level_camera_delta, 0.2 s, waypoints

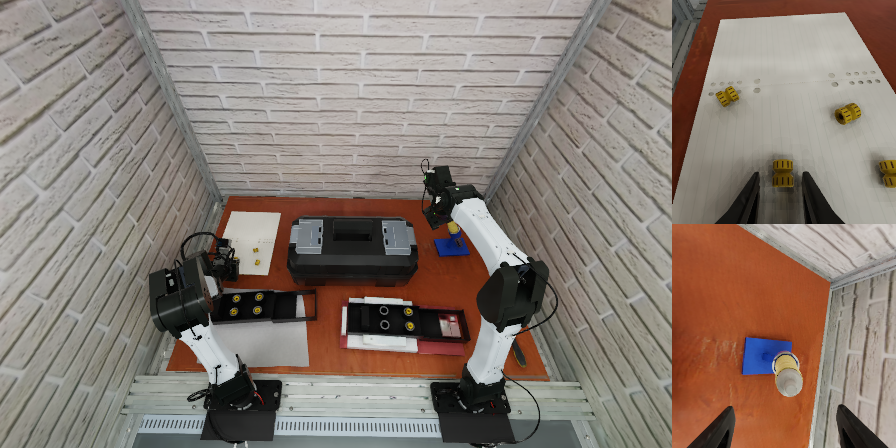R 357 673 587, 41 77 49, 83 -54 16, 67. L -366 871 534, 9 57 82, 99 0 -11, 29. Camera 895, 1 78 63, 100 -1 0

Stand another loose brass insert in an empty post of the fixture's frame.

R500500500500500500499 L502510500500501500501
